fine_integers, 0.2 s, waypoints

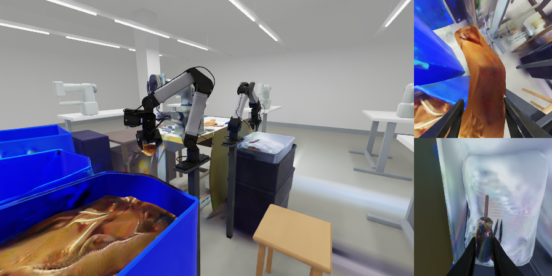R -4 -678 16, -2 -22 -97, -100 6 1, 27. L 195 334 88, 41 -26 -87, -51 -86 2, 66. Camera -524 910 369, 53 -81 -26, -84 -55 0
-415,-67806,1594,20361,-21496,2207,2717,19454,33449,8830,28007,-7696,7223,6581

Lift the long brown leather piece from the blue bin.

-1913,-70889,338,20368,-20950,2924,0,20211,29146,9404,27417,-8435,7534,2667
